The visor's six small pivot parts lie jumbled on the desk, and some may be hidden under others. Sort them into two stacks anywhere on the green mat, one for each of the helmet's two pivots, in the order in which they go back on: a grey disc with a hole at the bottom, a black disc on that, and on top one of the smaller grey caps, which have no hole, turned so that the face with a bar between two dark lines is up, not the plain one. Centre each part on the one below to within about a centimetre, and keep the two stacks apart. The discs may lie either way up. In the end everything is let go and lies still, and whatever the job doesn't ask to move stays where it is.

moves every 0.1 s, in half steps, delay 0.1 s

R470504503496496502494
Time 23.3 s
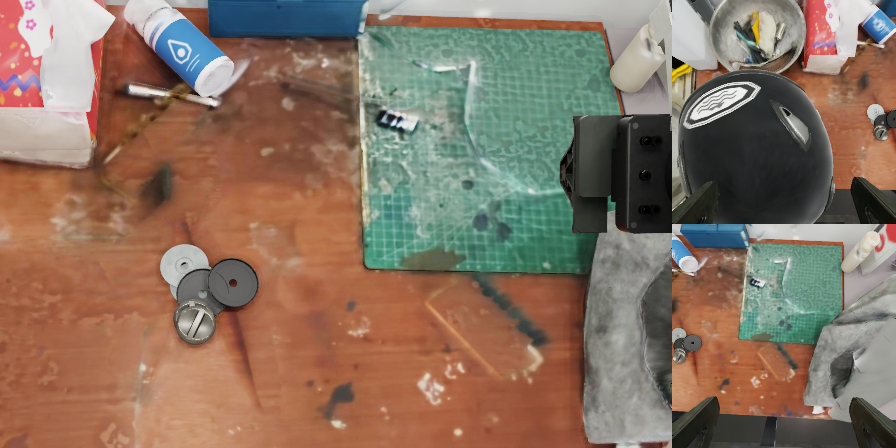C563 R565624325496587550600500508092 L428626316495588547600502507092

R439506505490492503494
R419508509488490505500
R445498511494498503500
R447494510496502502495
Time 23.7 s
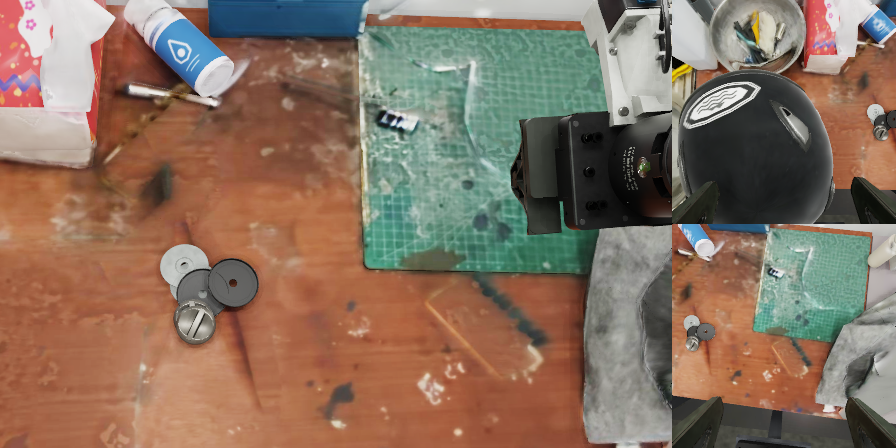C563 R554628326490590542599503517087 L428626316495588547600502507092

R439498509496500502495
R423504512494498503500
R447502510
R447504510494502501495
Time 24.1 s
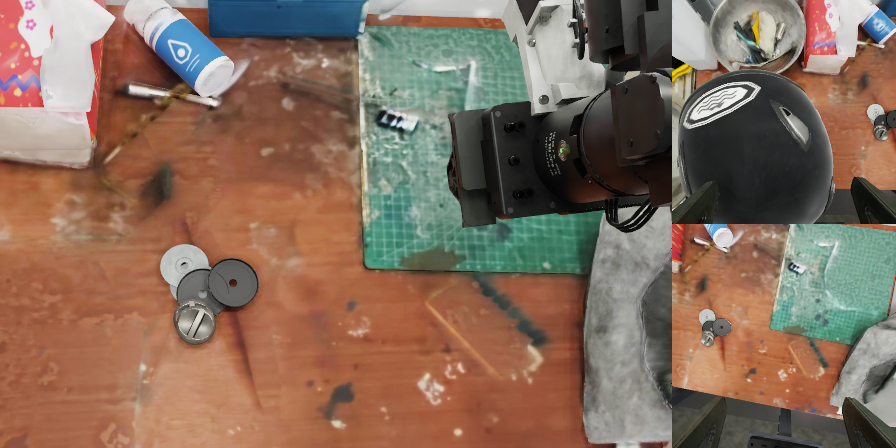C563 R545630326489592537598504521082 L428626316495588547600502507092

R439508509494500501495
R423516512492496501500
R447510510
R449510512496500502494
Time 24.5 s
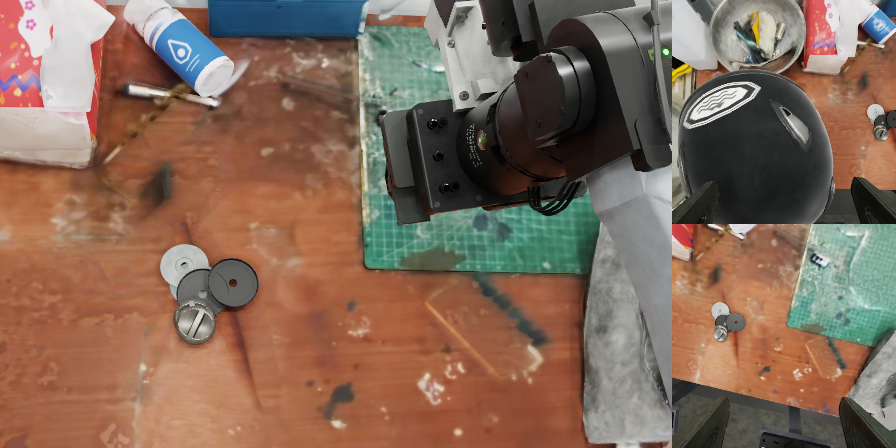C563 R534635327488595529597505525077 L428626316495588547600502507092

R443514513496498500494
R424524516494494499500
R445516513
R447518516498500502495
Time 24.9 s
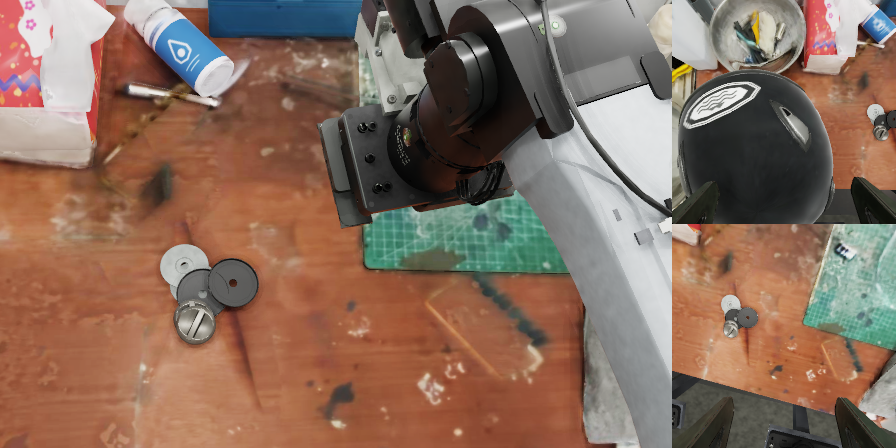C563 R525640327488597522596505529072 L428626316495588547600502507092

R442520517498498502495
R426532518496494500500
R445522515
R447524514498496500494
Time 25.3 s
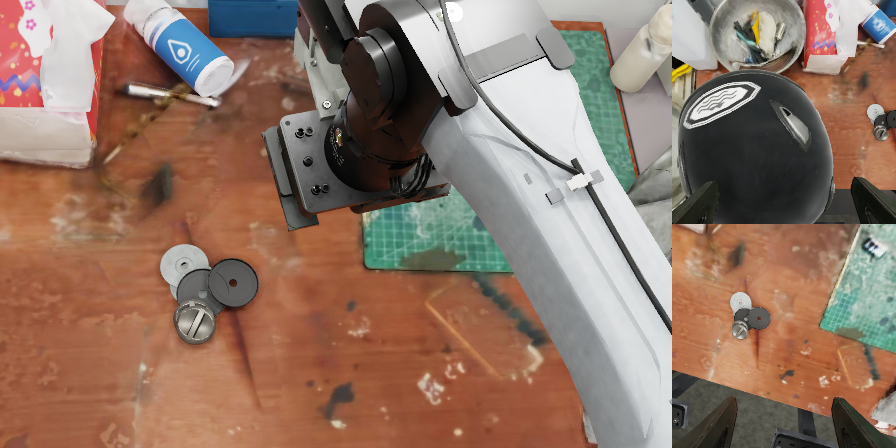C563 R516647328489598516594505533067 L428626316495588547600502507092

R443526515498496500494
R428540516496494498500
R447530514
R449530514498496500500
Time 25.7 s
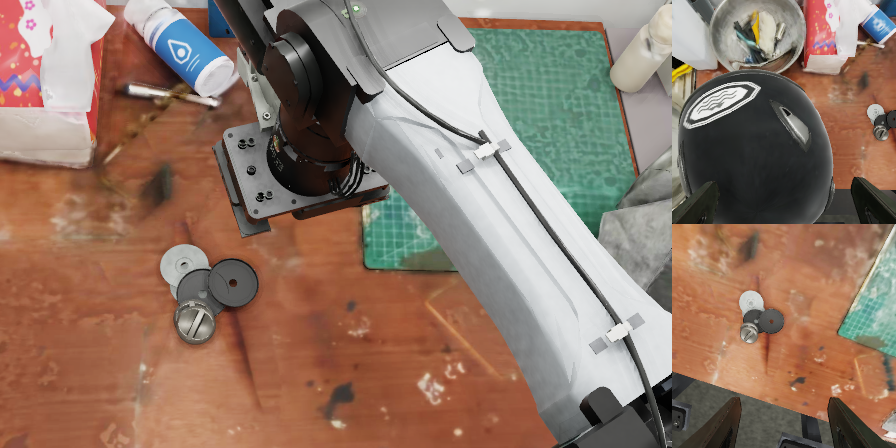C563 R508654329491599510593505537062 L428626316495588547600502507092

R447532516498496500500
R434548517496492498500
R449536512498494498500
R453538512498494498500
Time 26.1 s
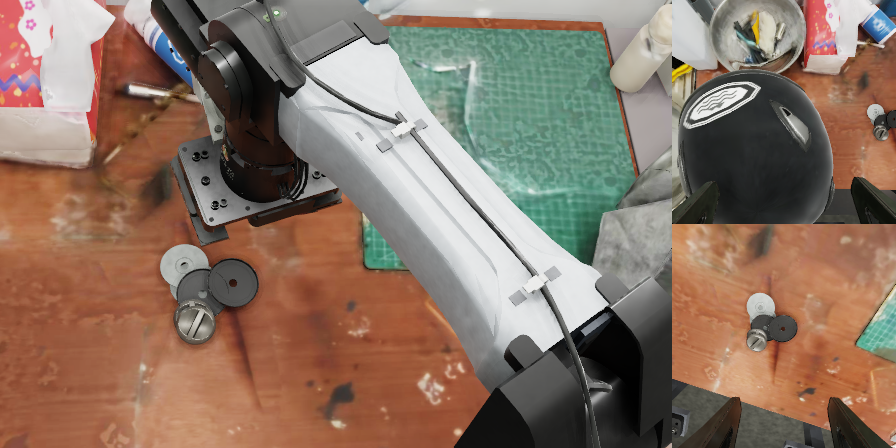C563 R501663329494600505591503541062 L428626316495588547600502507092

R451540514500494498500
R443556515498492496500
R455544510498494498500
R465546511498494496500
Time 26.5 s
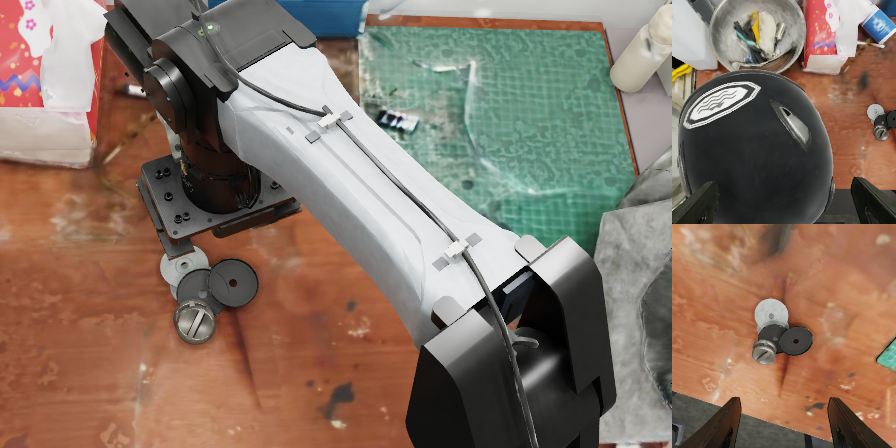C563 R495672330497600500589502545062 L428626316495588547600502507092

R469548513500492496500
R467558511498490496500
R471552508498490496500
R477542510500492498500
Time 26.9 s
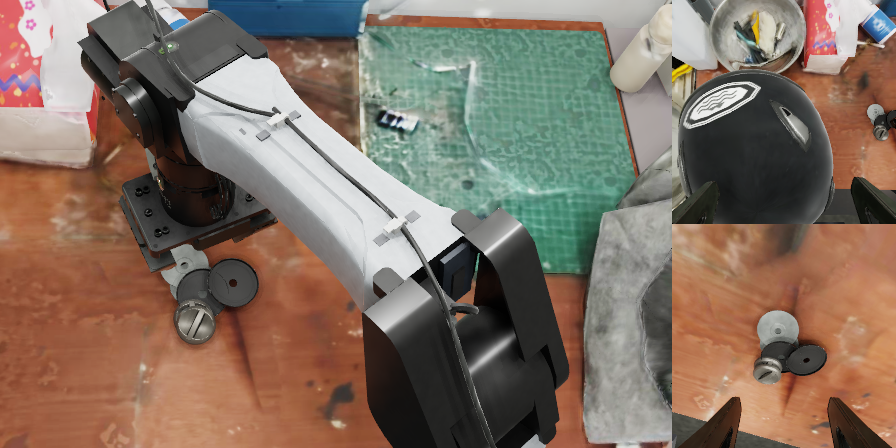C563 R491683331501600496588501547062 L428626316495588547600502507092

R479534512504494500500
R483532511
R488532505
R492532499
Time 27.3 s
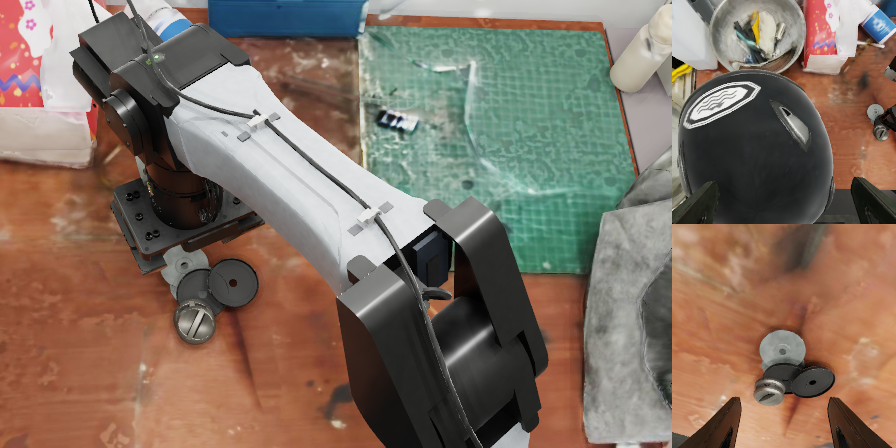C563 R489687333499600498588501548062 L428626316495588547600502507092

R492530499
R492528499
R490528501
R490528501
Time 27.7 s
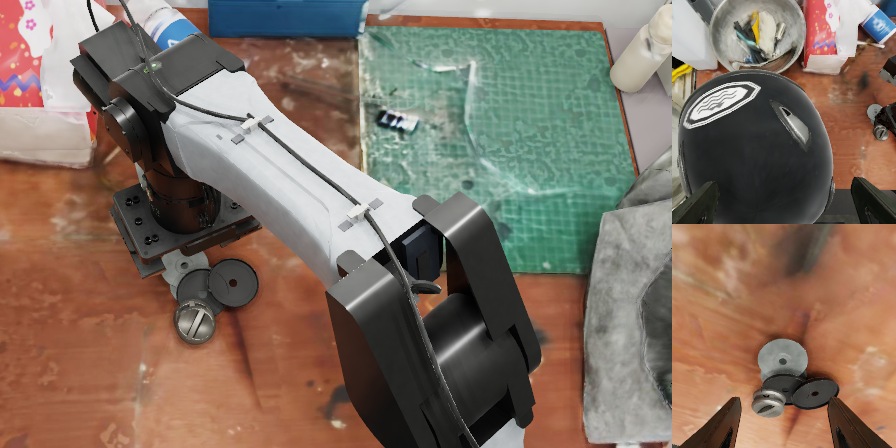C563 R489689333500600498588501548062 L428626316495588547600502507092

R492524499
R494518498
R494514498
R494512498
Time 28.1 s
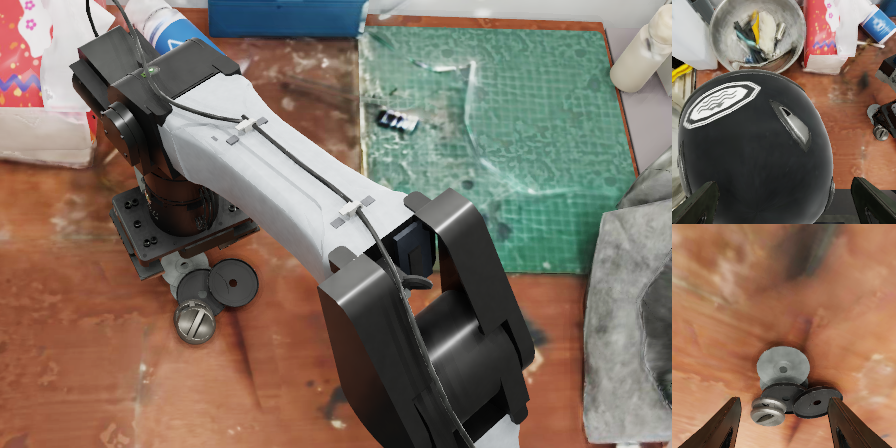C563 R489691333500600498588501548062 L428626316495588547600502507092

R494510498
R494512498
R494510499
R494510498
R494510499
R494510499
R494510499
R494510498
R494510499
R494510499
R494510499
R494510499
R494510499
R494508499
R496506500
hold
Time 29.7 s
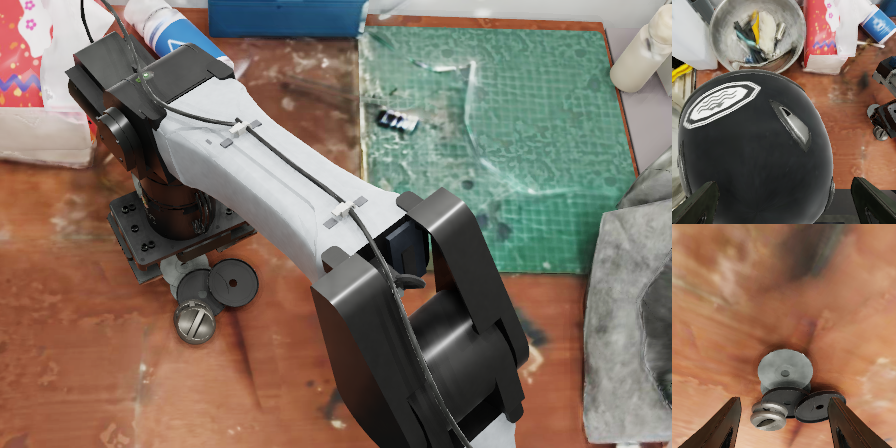C563 R488692333501600498587500549062 L428626316495588547600502507092

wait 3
R498510502500494500500
R496518504500490500500
R498524502498488498500
R500524500498486498500
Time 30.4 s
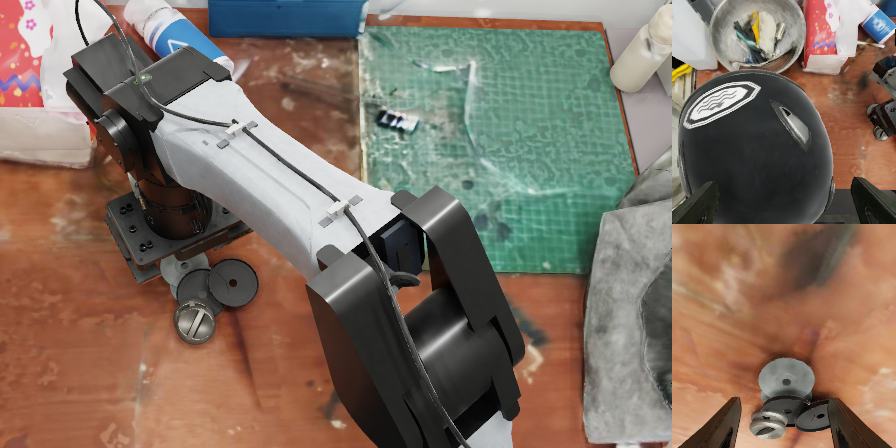C563 R488694334500600499585500552062 L428626316495588547600502507092

R500518500498488498500
R500514500500492500500
R500516500
R502518498
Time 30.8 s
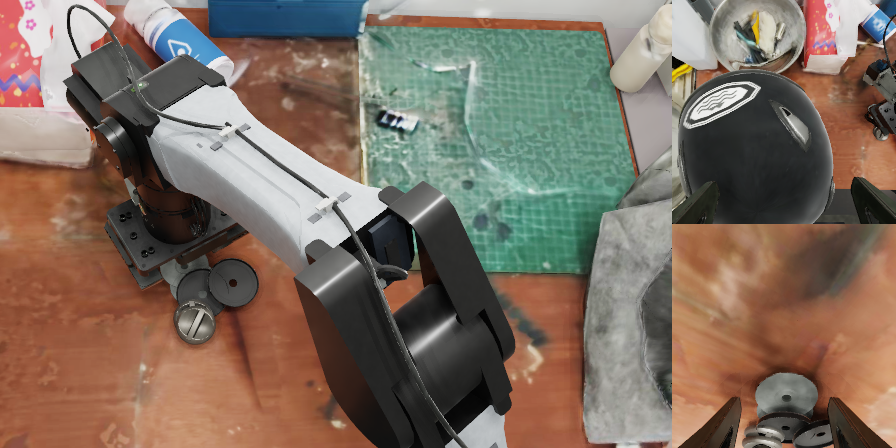C563 R487697335501600499583500556062 L428626316495588547600502507092

R502512496
R502508496
R502504496
R502502496
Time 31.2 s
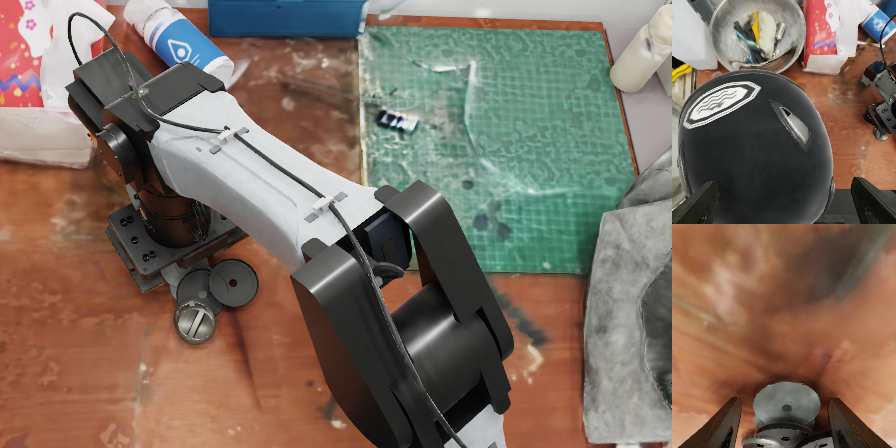C563 R487699334501600499582500557062 L428626316495588547600502507092

hold
hold
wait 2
R502502498498500500477
R502502498498500500477
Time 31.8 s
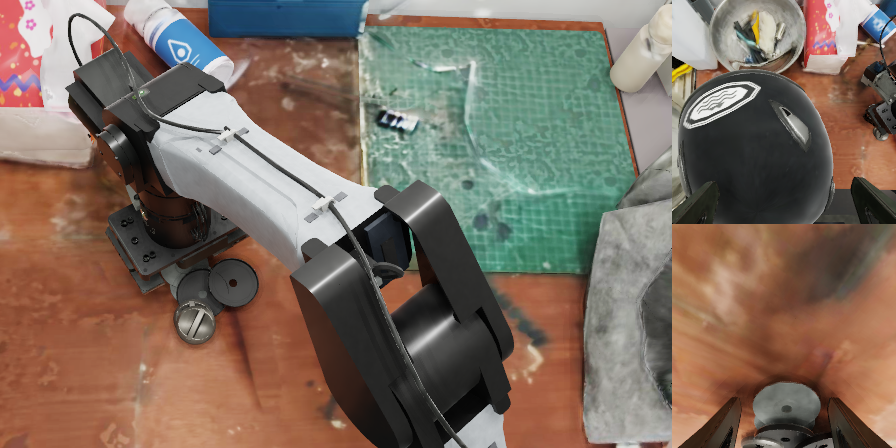C563 R487699334501600499582500557049 L428626316495588547600502507092

R502502498498500500490
hold
hold
hold
R493498507498500500484
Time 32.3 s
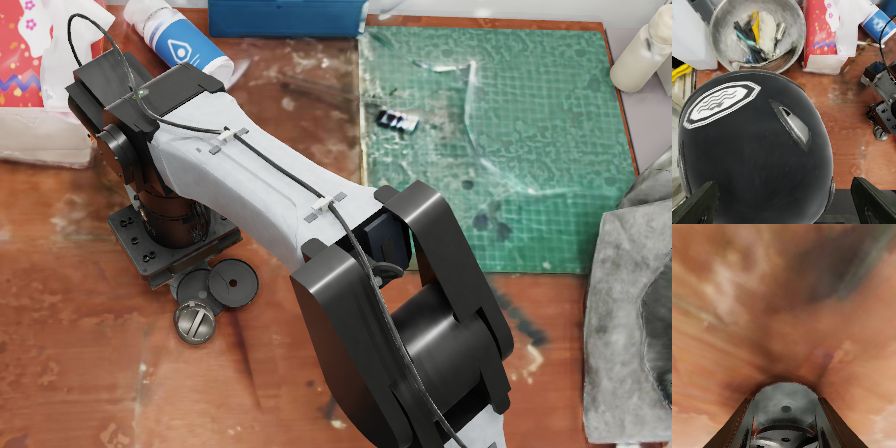C563 R487699334501600498582500557044 L428626316495588547600502507092

R486496519
R477494530
R473490536
R475446534511502511490
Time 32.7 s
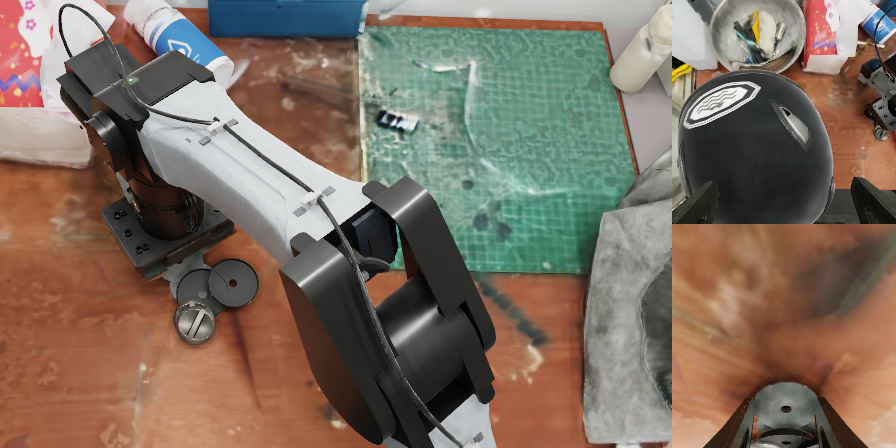C563 R485699337502600497582500558043 L428626316495588547600502507092

R477400532521502518490
R512392527519502516490
R542386526517502513490
R558394523513502509490
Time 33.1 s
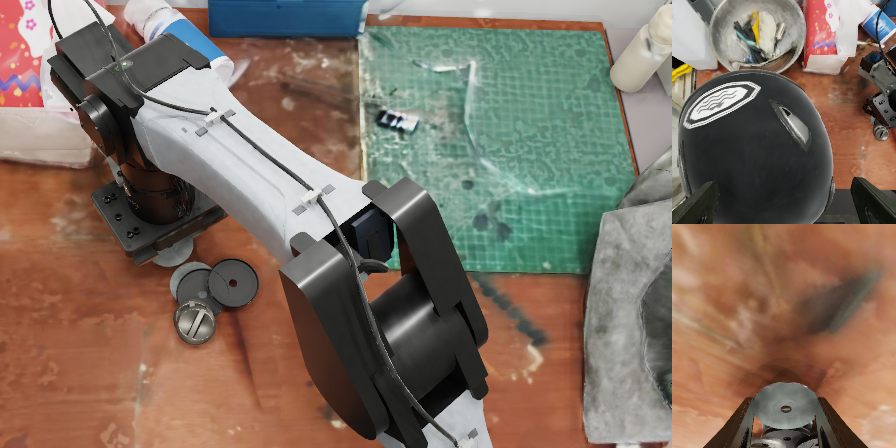C563 R484692339498600501581501559043 L428626316495588547600502507092

R583422521508504505490
R591448518
R591458514504500500490
R589456516
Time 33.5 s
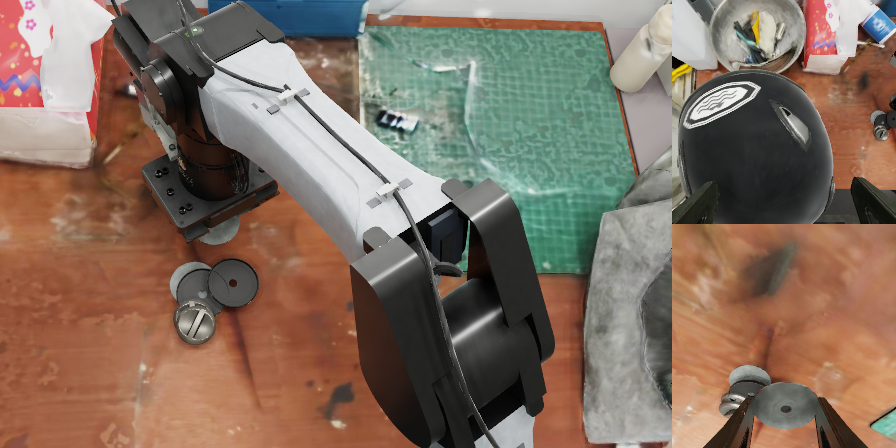C563 R498687341500600500582501557043 L428626316495588547600502507092

R587452517508498503490
R585454517508498503490
R587458519508500503490
R589464518508498503490
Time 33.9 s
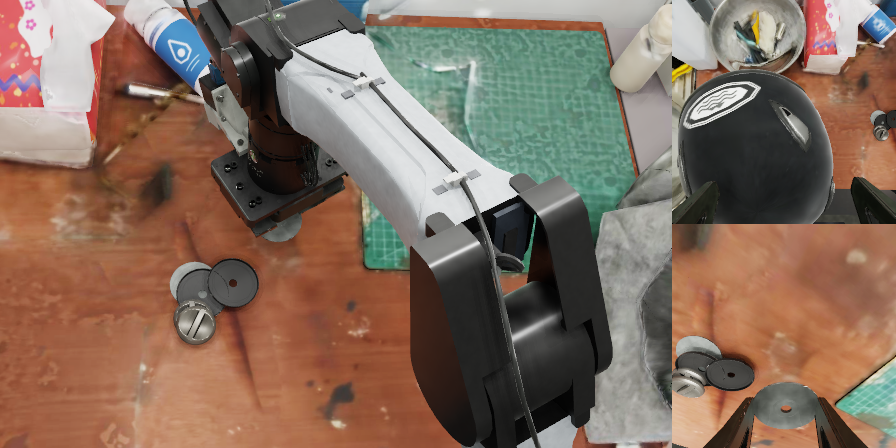C563 R512686342501600497582501557043 L428626316495588547600502507092

R587466517508498503490
R587468517508498503490
R587472517510498503490
R585474517510498503490
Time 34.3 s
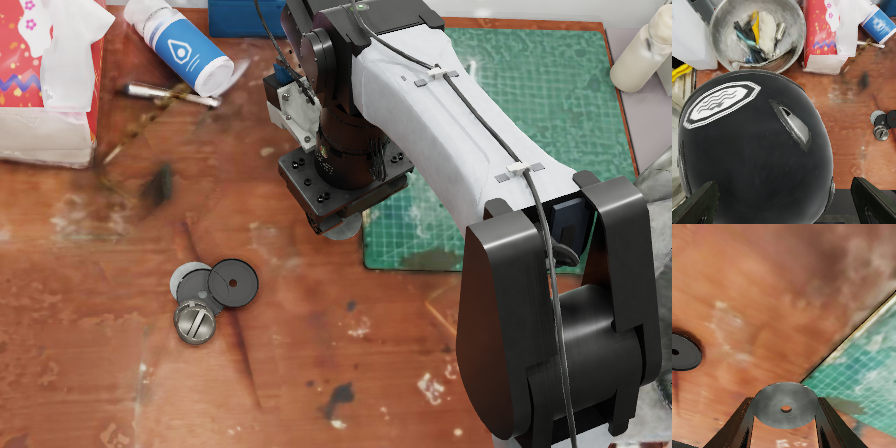C563 R524687343501600495583502556043 L428626316495588547600502507092

R583486515508498503490
R575496514508498503490
R567500512508498503490
R547490510508498503490
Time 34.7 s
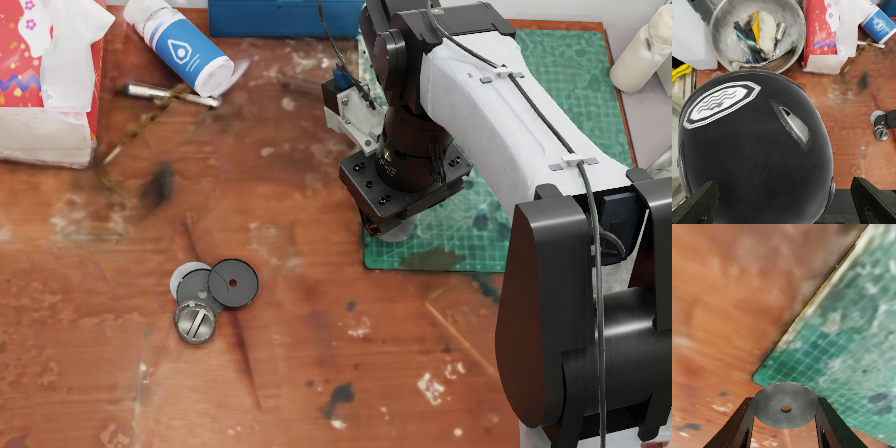C563 R538691345501600494583503556043 L428626316495588547600502507092

R525494512508498501490
R511500515510498501490
R507506515508500501490
R507510509
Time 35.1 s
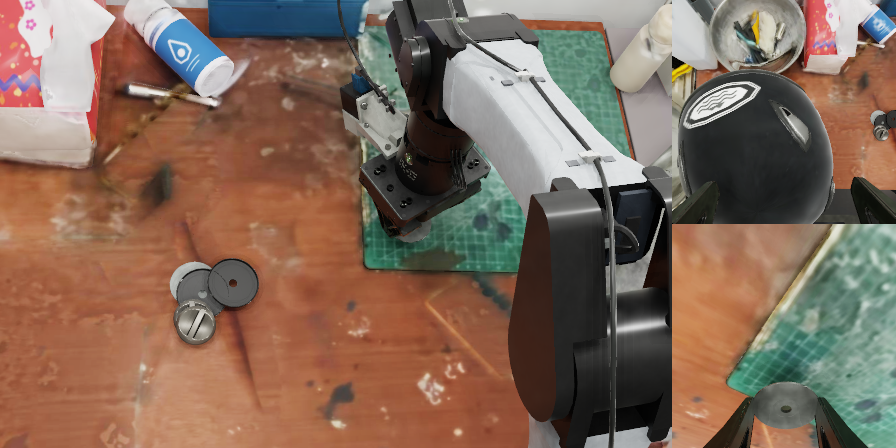C563 R540693347501600496582502558043 L428626316495588547600502507092

R507510509
R507514507
R508516505
R507516507
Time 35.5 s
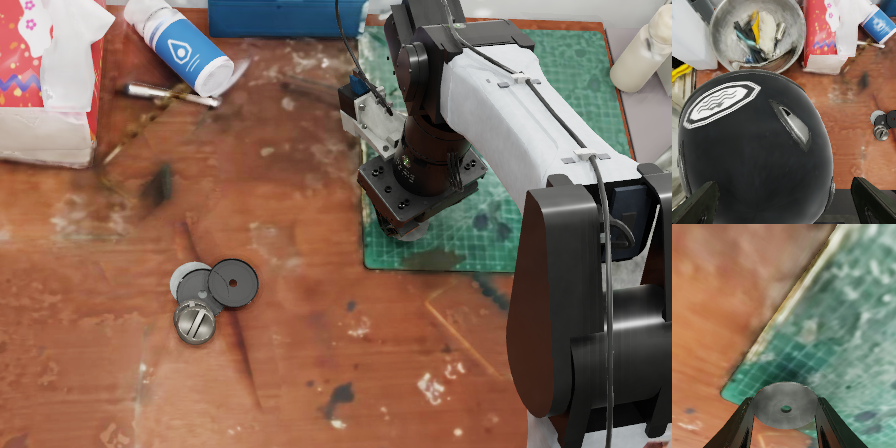C563 R540695348500600497581501558043 L428626316495588547600502507092

R508514505
R508510505
R508504503
R508500503
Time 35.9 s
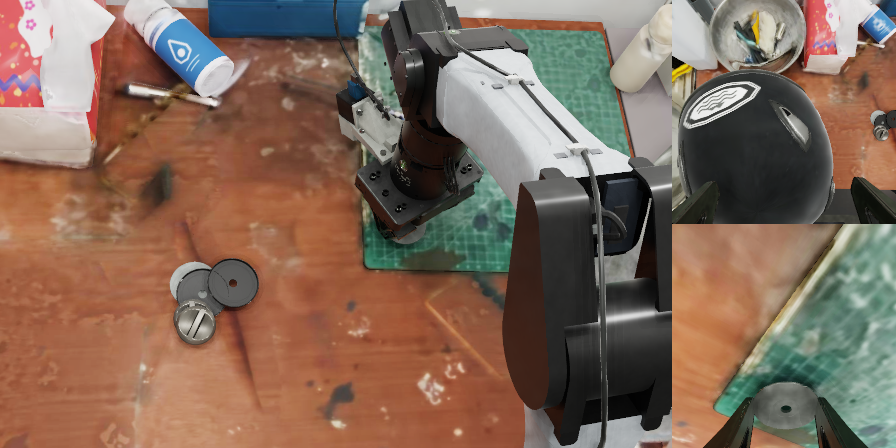C563 R540697348500600497581501558043 L428626316495588547600502507092

R508498503
R508498503
R508498503
R508496503
R506496502
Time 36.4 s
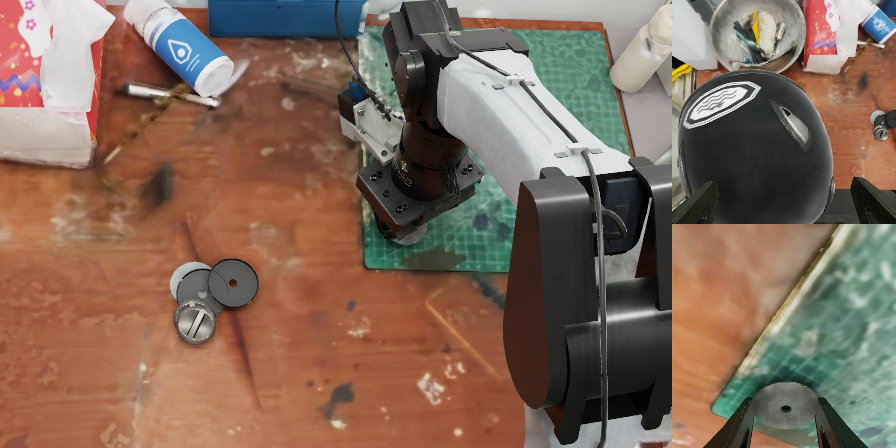C563 R541698348500600497582501558043 L428626316495588547600502507092

R502496502
R500496502
R500496502
R500496502
R500496502
R500496502
R500496502
R500496500
R500496502
hold
hold
R500496502
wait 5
R500496502500500502523
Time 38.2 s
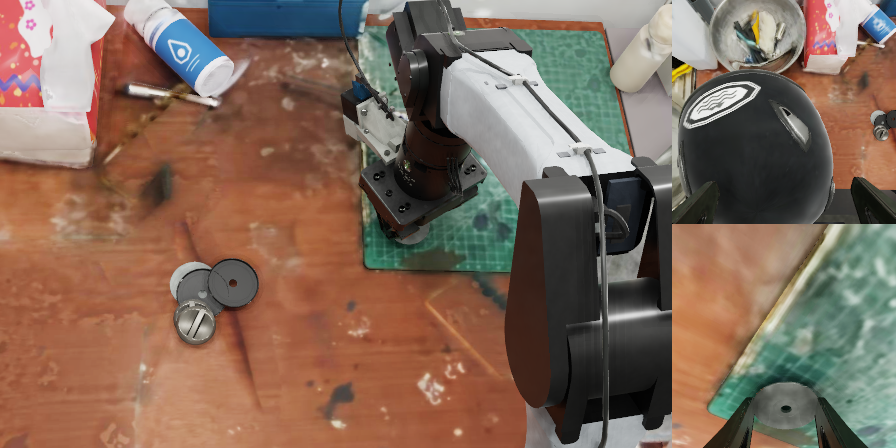C563 R541698348501600497582501557043 L428626316495588547600502507092

R500496500500500502523
R498496502500500500515
R498496502
R498496502
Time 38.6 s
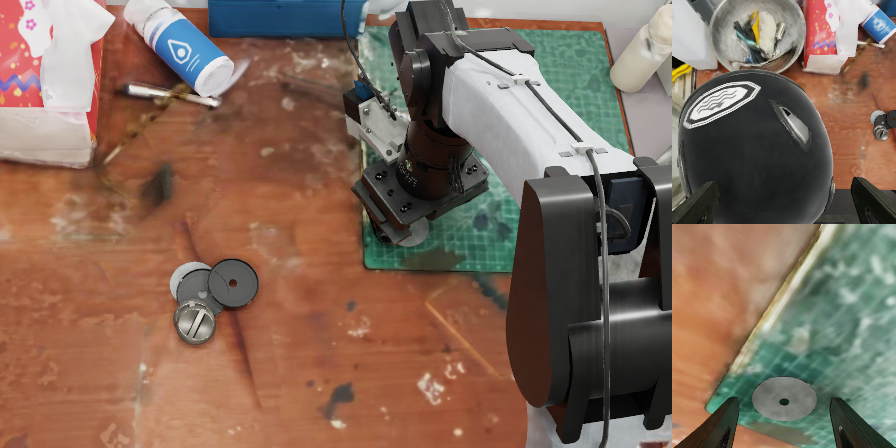C563 R541698348501600497582501557065 L428626316495588547600502507092

R496496502
R495450510514498503500
R492404521530498507500
R477390510526482506500
R464398495516466503500
R449436482504454498500
R430460474502446498500
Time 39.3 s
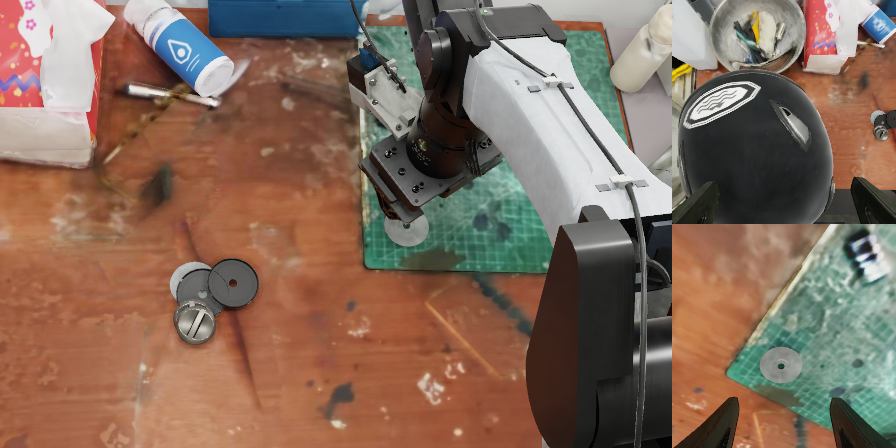C563 R540684349499600506578497563065 L428626316495588547600502507092

R422466469502442498500
R422464469502442498500
R424464470504444498500
R424466472504444500500
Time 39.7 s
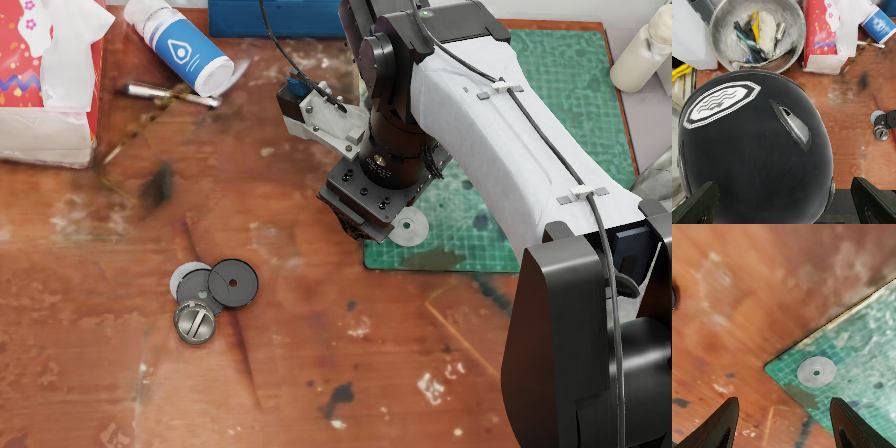C563 R529683344499600502557499582065 L428626316495588547600502507092

R424468468502444500500
R424472470502442500500
R422478467502442500500
R425484466502442500500
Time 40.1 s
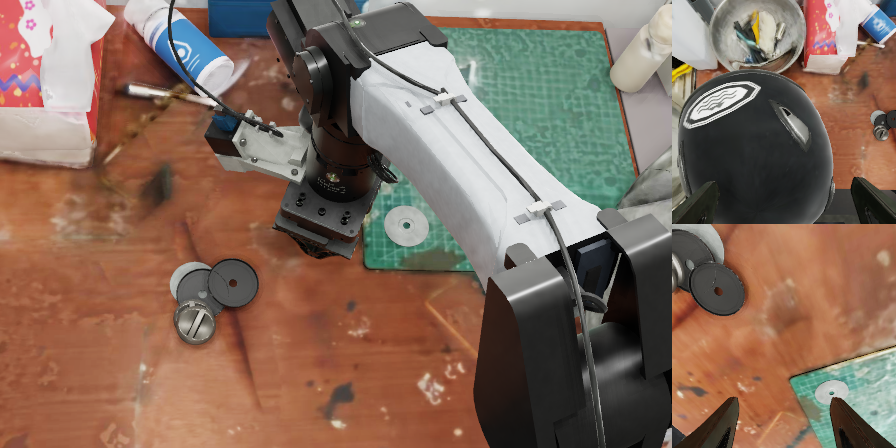C563 R517680338500600501529499596065 L428626316495588547600502507092

R427492464500444498500
R427498464498444498500
R431512466496444498500
R438528469496446496500
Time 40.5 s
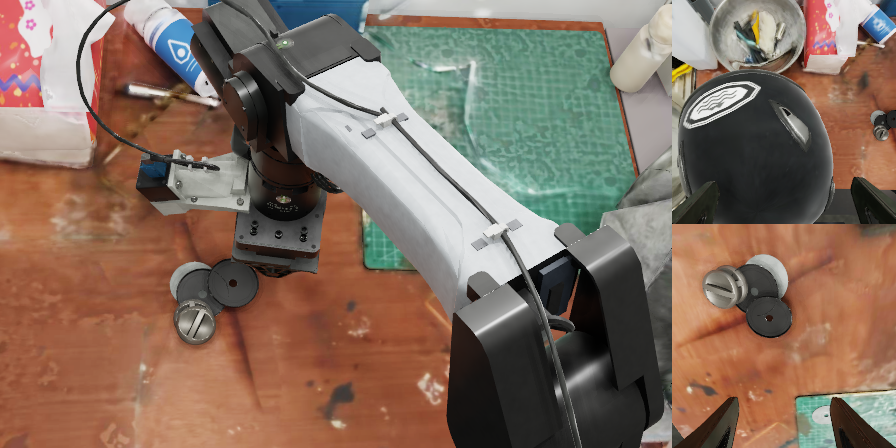C563 R506679332499600501501499600065 L428626316495588547600502507092

R456530476494460496500
R471536488496474498500
R480538498498486498500
R484542499496492498500
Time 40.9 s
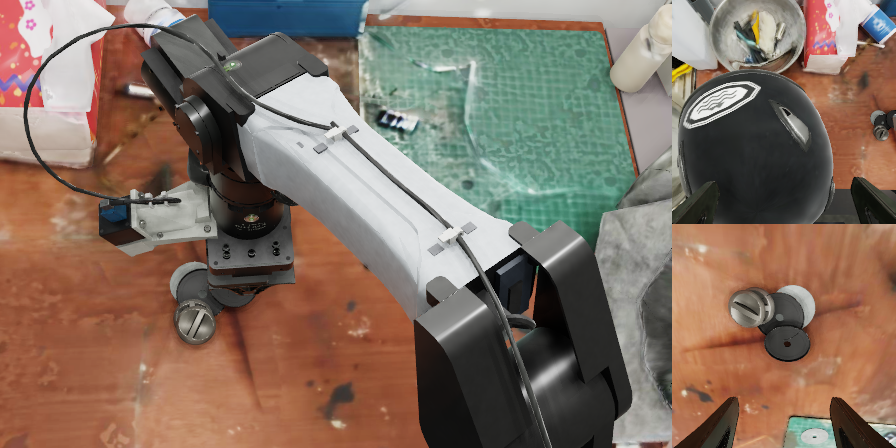C563 R502682330500600500487500599065 L428626316495588547600502507092

R491544493494494496500
R491542491494494496500
R491538489494494496500
R493538489494494496500
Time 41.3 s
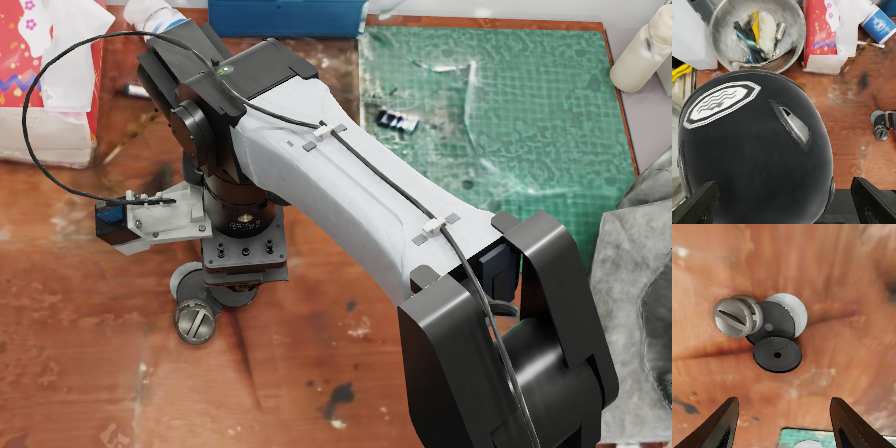C563 R500686332500600501485499599065 L428626316495588547600502507092

R493540487494496496500
R493540487494496496500
R493534485494496496500
R495528484494496496500
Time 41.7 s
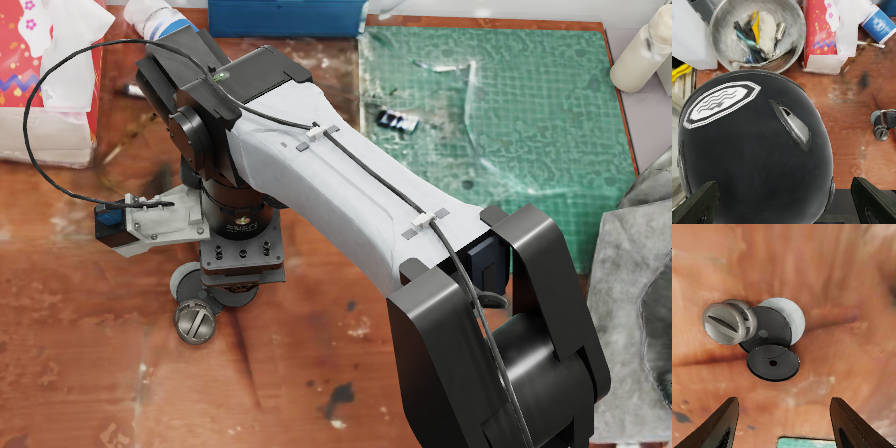C563 R500688333500600501485499599065 L428626316495588547600502507092

R495524484494496498500
R495522484494496498500
R493522485494496498500
R493520485494496498500
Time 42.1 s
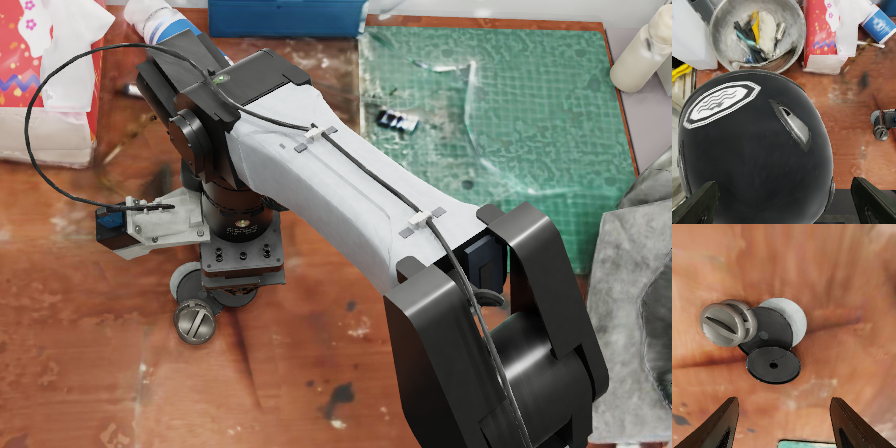C563 R500689332500600501485499599065 L428626316495588547600502507092

R493520485494496498500
R493520485494496498500
R493520485494496498500
R493520485494496498500
R493518485494496498500
R495512490
R497506494
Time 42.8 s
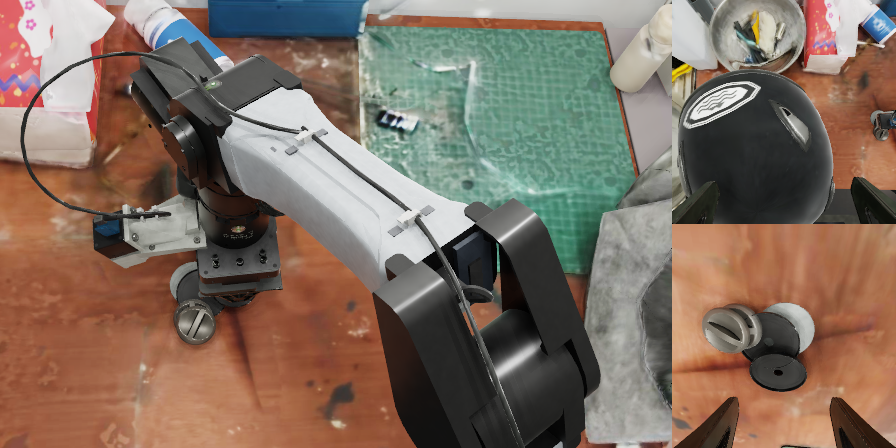C563 R500691331502600499484501599065 L428626316495588547600502507092

R498502496
R498502496
R498502496
R498502496
R498502496
R498502496
R498502496
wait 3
R500512496
R501520494
R501524494
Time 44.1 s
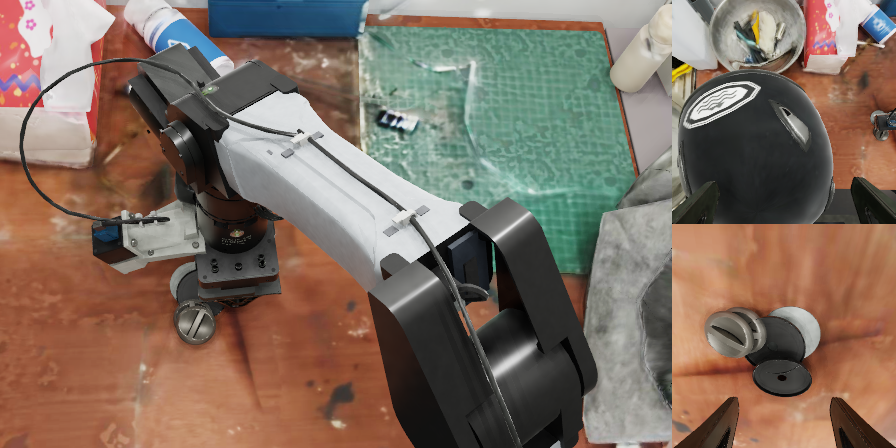C563 R499693330502600498483502599065 L428626316495588547600502507092

R498520496
R498516498
R498514498
R498516500
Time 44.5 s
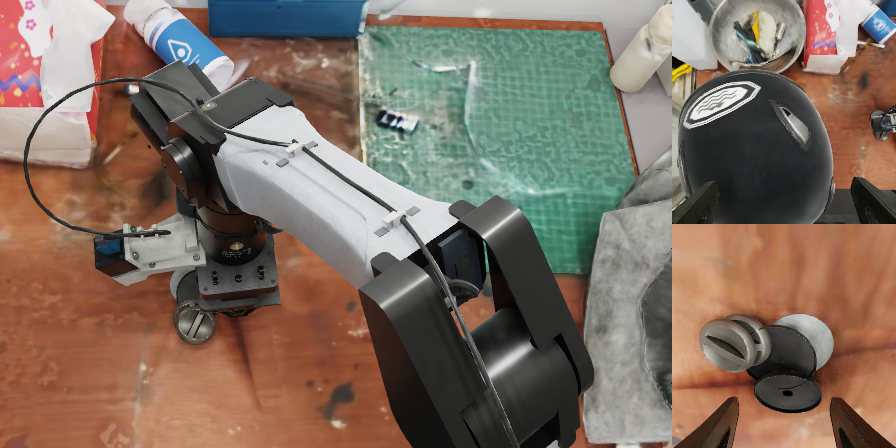C563 R499696329502600498483502598065 L428626316495588547600502507092

R498516502
R500512502
R500504502
hold
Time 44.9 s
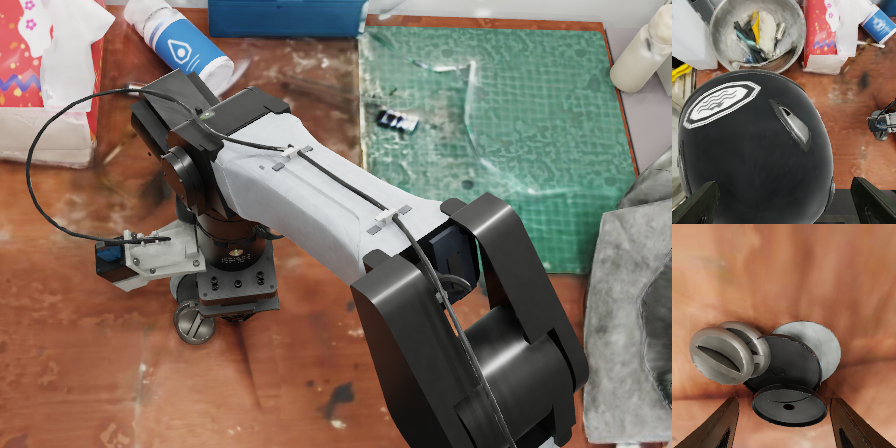C563 R499698329502600498483503598065 L428626316495588547600502507092

hold
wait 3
R498498502502502500478
R500500502502502500478
R500498502502502500490
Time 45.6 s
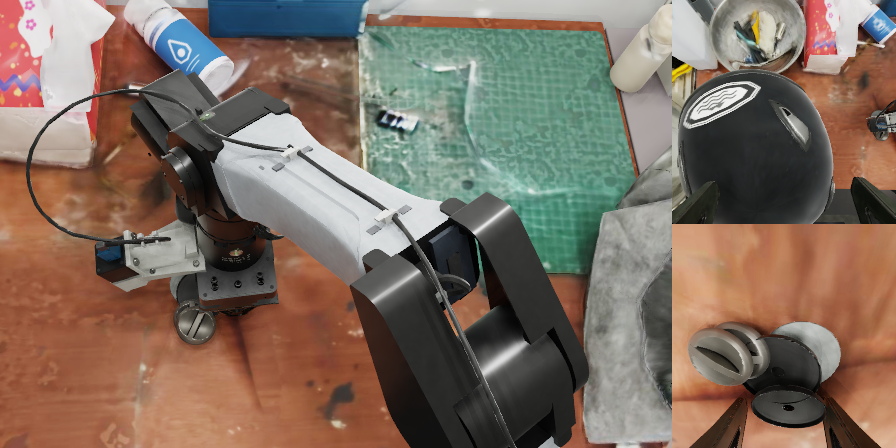C563 R499699329502600498483502598048 L428626316495588547600502507092

hold
hold
hold
R495452508511502509484
R489406515523502516490
